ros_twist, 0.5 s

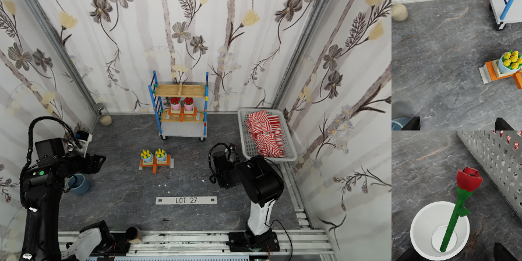R 394 -255 25, 79 -36 -49, -40 -91 2, 65. L 262 337 251, 69 -14 -71, -18 -98 1, 70. Camera -123 -67 891, 63 0 -77, -1 -100 0

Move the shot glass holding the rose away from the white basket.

right_twist: {linear: {x: 0.017, y: -0.011, z: -0.017}, angular: {x: -0.01, y: 0.02, z: -0.01}}
right_gripper: {position: 0.066}
left_twist: {linear: {x: 0.000, y: 0.000, z: 0.000}, angular: {x: 0.00, y: 0.00, z: 0.00}}
left_gripper: {position: 0.070}
